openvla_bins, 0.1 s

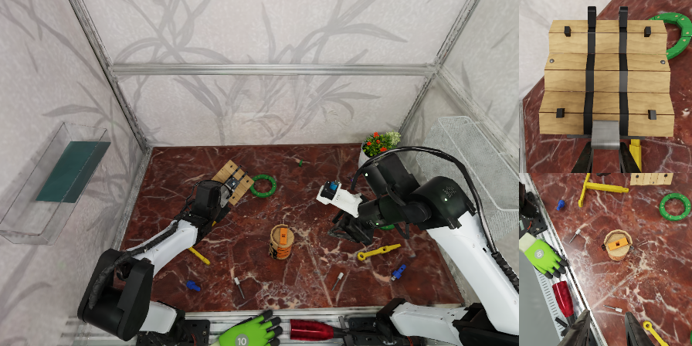R 182 129 640, -53 39 76, 42 -65 63, 31. L -139 83 908, 7 -23 97, 74 66 10, 23. Camera 885, 1 -63 -78

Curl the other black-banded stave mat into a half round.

128 128 128 128 128 128 82 133 129 123 133 128 136 0
